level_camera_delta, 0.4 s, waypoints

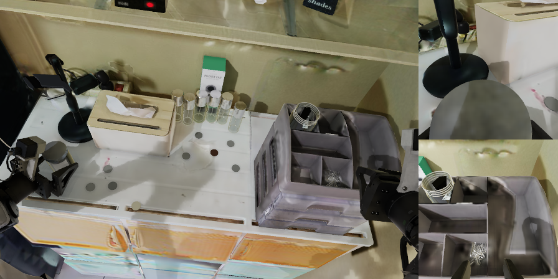R 328 405 226, 5 53 85, 100 1 -6, 34. L -297 663 360, 48 28 83, 87 -2 -50, 81. Camera 698, 10 82 56, 99 -12 0

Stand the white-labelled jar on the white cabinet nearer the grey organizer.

R498499499500499500501 L500499501500500500499
